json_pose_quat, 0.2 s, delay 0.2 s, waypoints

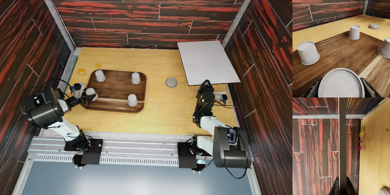R 328 -359 190, 95 -32 -5, -5 0 -100, 9. L 296 308 89, 70 -68 -23, -69 -72 2, 56. Camera -190 -31 886, 50 1 -86, 3 -100 1
{"right": {"position": [0.328, -0.359, 0.190], "rotation": [0.395, -0.428, 0.584, -0.565], "gripper": 0.009}, "left": {"position": [0.296, 0.308, 0.089], "rotation": [0.238, 0.730, -0.287, 0.573], "gripper": 0.056}}

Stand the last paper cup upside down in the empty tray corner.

{"right": {"position": [0.328, -0.359, 0.191], "rotation": [0.398, -0.428, 0.583, -0.565], "gripper": 0.000}, "left": {"position": [0.296, 0.308, 0.074], "rotation": [0.239, 0.731, -0.290, 0.570], "gripper": 0.053}}
